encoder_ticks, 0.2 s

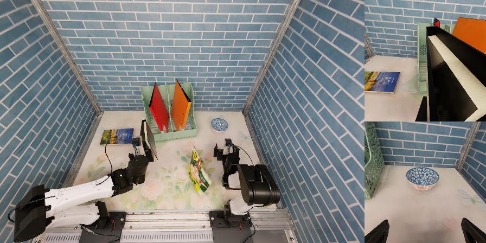R joints -2 89 10 67 4 -6, 359 -325 108, 97 -9 -21, -7 -99 11, 91. L joints -58 68 37 11 -60 -22, 287 117 242, 98 4 -17, 6 -99 8, 2. Camera -119 -56 899, 64 -2 -77, -1 -100 2
2030,3065,2166,2812,2095,1984,91,1384,2816,2469,2172,1371,1800,2

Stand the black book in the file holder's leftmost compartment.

2030,3065,2166,2812,2095,1984,91,1439,2854,2513,2255,1400,1852,0
